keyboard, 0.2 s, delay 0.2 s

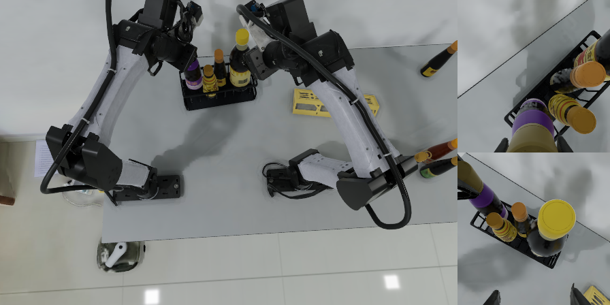R 59 640 423, -39 77 50, 79 0 61, 52. L -110 709 476, 30 85 44, 82 1 -57, 35. Camera 939, 0 96 28, 100 0 0

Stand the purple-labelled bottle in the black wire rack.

L> f2 z20
